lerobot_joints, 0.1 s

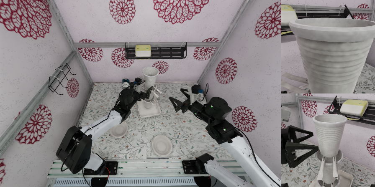R joints 21 52 53 -5 -17 -1, 293 -137 368, 79 61 -7, 61 -79 1, 91. L joints -32 90 59 33 2 0, 415 28 322, 82 -57 5, -57 -82 -1, 91. Camera -54 60 800, 64 -1 -77, -1 -100 0
{"right_j1.pos": 20.6, "right_j2.pos": 51.9, "right_j3.pos": 52.8, "right_j4.pos": -5.1, "right_j5.pos": -17.3, "right_j6.pos": -0.7, "right_grip.pos": 100, "left_j1.pos": -32.3, "left_j2.pos": 89.8, "left_j3.pos": 59.0, "left_j4.pos": 33.0, "left_j5.pos": 1.9, "left_j6.pos": -0.1, "left_grip.pos": 100}

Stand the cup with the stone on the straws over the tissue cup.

{"right_j1.pos": 20.6, "right_j2.pos": 51.9, "right_j3.pos": 52.8, "right_j4.pos": -5.1, "right_j5.pos": -17.3, "right_j6.pos": -0.7, "right_grip.pos": 100, "left_j1.pos": -32.2, "left_j2.pos": 78.5, "left_j3.pos": 52.9, "left_j4.pos": 28.8, "left_j5.pos": 2.0, "left_j6.pos": -0.5, "left_grip.pos": 100}
